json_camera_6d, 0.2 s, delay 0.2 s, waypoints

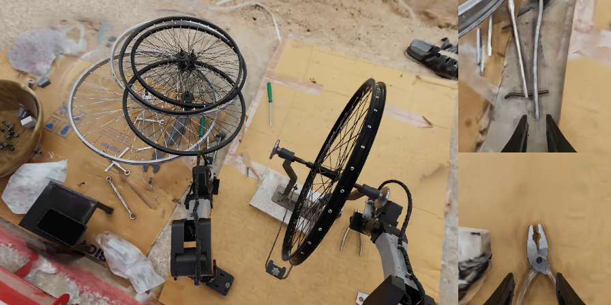R 495 265 983, 12 10 99, 93 34 -15, 44. L -84 105 1062, 7 -26 96, 99 14 -3, 22. Camera 1040, 0 -41 -91
{"right": {"position": [0.495, 0.265, 0.983], "rotation": [0.350, -0.935, 0.053, 0.929, 0.339, -0.147], "gripper": 0.044}, "left": {"position": [-0.084, 0.105, 1.062], "rotation": [0.125, -0.957, -0.263, 0.990, 0.138, -0.032], "gripper": 0.022}}

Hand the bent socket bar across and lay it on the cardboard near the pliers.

{"right": {"position": [0.501, 0.248, 0.967], "rotation": [0.349, -0.937, 0.006, 0.927, 0.344, -0.153], "gripper": 0.045}, "left": {"position": [-0.084, 0.104, 1.062], "rotation": [0.125, -0.956, -0.265, 0.990, 0.136, -0.021], "gripper": 0.022}}
